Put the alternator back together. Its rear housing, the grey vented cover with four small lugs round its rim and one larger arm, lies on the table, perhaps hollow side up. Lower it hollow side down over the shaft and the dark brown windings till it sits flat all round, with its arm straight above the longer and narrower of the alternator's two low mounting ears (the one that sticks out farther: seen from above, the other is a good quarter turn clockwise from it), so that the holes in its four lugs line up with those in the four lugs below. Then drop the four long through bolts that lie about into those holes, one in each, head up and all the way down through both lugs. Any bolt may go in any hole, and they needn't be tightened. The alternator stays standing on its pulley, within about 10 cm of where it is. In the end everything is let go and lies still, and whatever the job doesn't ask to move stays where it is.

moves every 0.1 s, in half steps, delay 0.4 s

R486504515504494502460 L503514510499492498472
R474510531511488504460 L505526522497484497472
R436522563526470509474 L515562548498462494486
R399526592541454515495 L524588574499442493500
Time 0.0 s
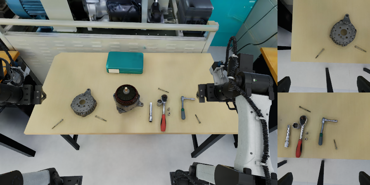C555 R571637342498589546600500503094 L395636338498587549600500503094

R363518601555440521500 L537612587506422492500
R343502603569434525500 L541618594516408491500
R328490582576428530500 L547616583532398491500
R318480564580424532500 L554608578546394492500
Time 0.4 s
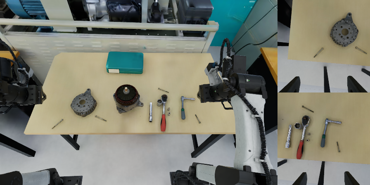C555 R569641345496588546600501507053 L396640340496589546600499509067

R331466537577428531500 L558598561557394490500
R347456518574434531500 L560590549566396488500
R387444507563450528500 L545574538568408487500
R418438502554460523500 L532562531563420488500
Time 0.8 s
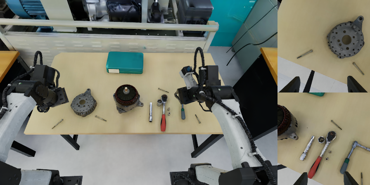C555 R544654356467576556591508541051 L408665350483591539589497545067

R450436506541474517500 L506538534546440492500
R469442503532482512500 L492522536531456497500
R479454500522488507500 L485504529521472500500
R483462496518490506500 L489496518513484502500
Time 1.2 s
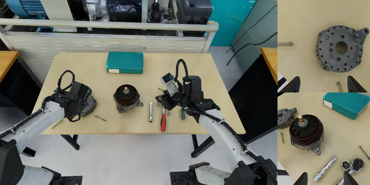C555 R523658357442557558574507567051 L420684353467582546564483575067

R485466495515490505500 L489490512511490504500
R486468496515492505500 L491492508507492505500
R489474496511492504500 L491492508507494505500
R492484497507494502500 L491494505504494505500
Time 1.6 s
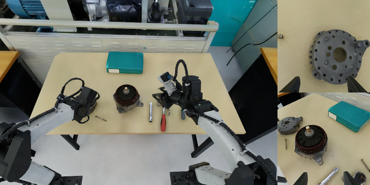C555 R520655358437549560570503571051 L421690356461577550549472583067

R497494500 L494494505504496505500
L495496504
L497496503
L500496503
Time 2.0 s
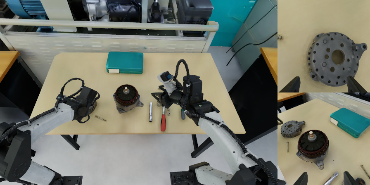C555 R519651358434545561568500574051 L420689357459576551546469583067

L501498502
hold
hold
L497516508494498502500
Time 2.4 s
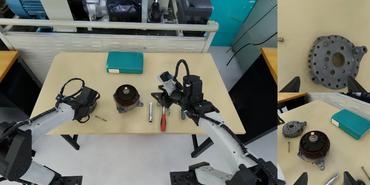C555 R518651358433544560567500575051 L419689357457575551546469583067

L490534516488496505500
L484552524482492507500
L478560527480490507500
L480548523484492506500
L482538513487494503500
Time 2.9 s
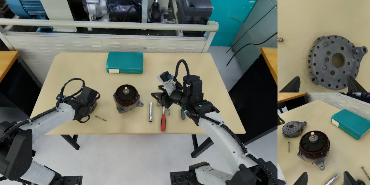C555 R518651358433544560567500575051 L419689357457574551546470584067

L487526506491496502500
L488520505491496502500
L493514504493498501500
L496508501
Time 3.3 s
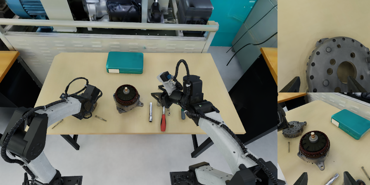C555 R518651358433544560567500575051 L417699362452577541543480588067

R500504500 L496504498
R500504500 L497502497
R500504500 L497502497
R500504500 L496504495
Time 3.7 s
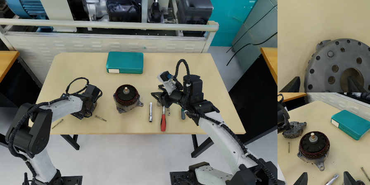C555 R518650358433543560567499575051 L415702363450578538541483590067

R500504500 L496504495
R502504499 L499504496
R503504500 L500502494
R503504500 L502502496
R500504500 L500502494
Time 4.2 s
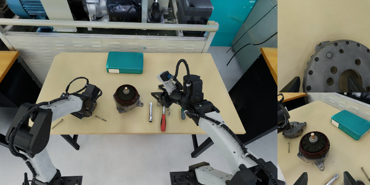C555 R518650358433543560567499575051 L415702364450578538541483590067

R499504498 L500502494
R500504500 L500502494
L502502496
L503502497
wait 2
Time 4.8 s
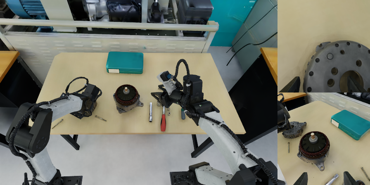C555 R518650358433544560567500575051 L414702364449578537540484590067

hold
hold
L500500500502500499460
L500500500502500499460
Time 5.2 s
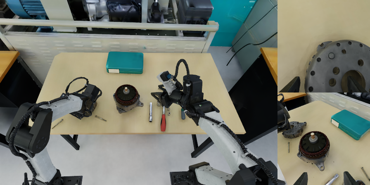C555 R518650358433544560567500575051 L414703363449578536541484590067

L500502497500500500460
L502504496500500500460
L500504494500500500460
L499504496500500500460
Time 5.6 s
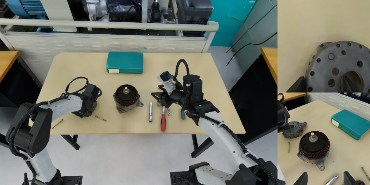C555 R518651358433544560567500575051 L415702364450578537540483590053

L499486496
L499470496
L498438494
L498408494
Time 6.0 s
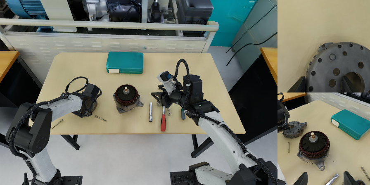C555 R518651358433544560567500575051 L415702364450578537540483590051

L497400497
L497396505507500502490
L500388521517504498490
L504380536523508493490
L517344551530524485490
L528312563531536478490
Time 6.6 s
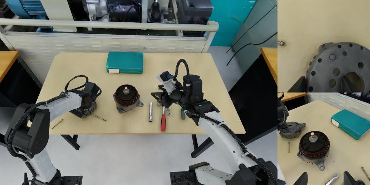C555 R518651358433544560567500575051 L415699360450581530541492591051

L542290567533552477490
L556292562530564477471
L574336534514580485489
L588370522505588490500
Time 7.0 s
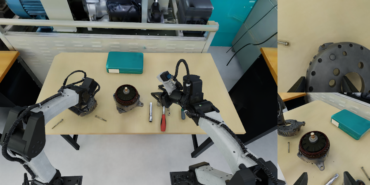C555 R518651358433544560567500574051 L417690361456584532547492588041

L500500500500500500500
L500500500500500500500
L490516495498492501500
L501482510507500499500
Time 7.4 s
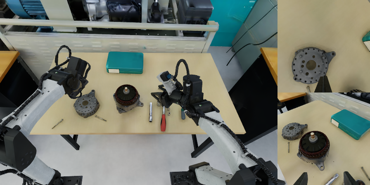C555 R518651358433544560567500574051 L425661372478582554567473569000

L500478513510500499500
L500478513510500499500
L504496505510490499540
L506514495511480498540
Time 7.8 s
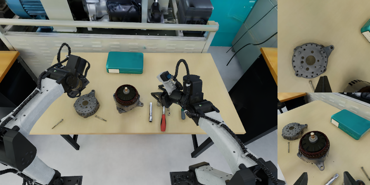C555 R518651358433544560567500574051 L426662371481584551571475566000

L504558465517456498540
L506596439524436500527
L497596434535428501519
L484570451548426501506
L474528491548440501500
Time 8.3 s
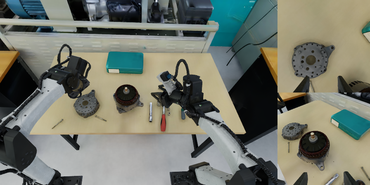C555 R518651358433544560567500574051 L427665369479584550568476569044

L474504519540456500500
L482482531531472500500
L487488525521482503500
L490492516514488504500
